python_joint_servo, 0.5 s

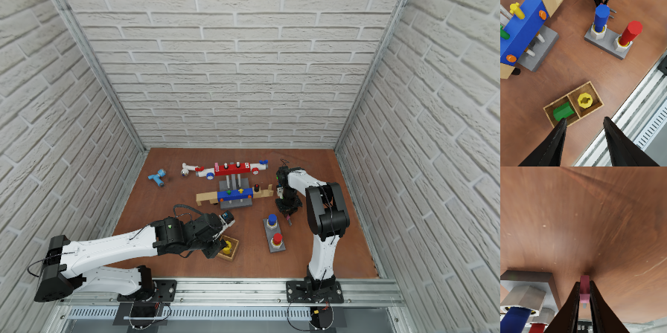R joints 14 111 74 -64 1 -2, 299 -237 27, -17 -4 -98, 26 -97 0, 11. L joints -67 71 55 -46 -9 -16, 137 40 147, 33 -37 -87, -76 -65 -1, 49. Camera -140 -73 889, 64 1 -77, 1 -100 0
right.servo_j([0.237, 1.930, 1.298, -1.110, 0.014, -0.037])
right.gripper.move(0.011)
left.servo_j([-1.174, 1.236, 0.957, -0.801, -0.160, -0.279])
left.gripper.move(0.049)

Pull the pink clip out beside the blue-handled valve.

right.servo_j([0.240, 1.932, 1.282, -1.094, 0.020, -0.033])
right.gripper.move(0.000)
left.gripper.move(0.050)
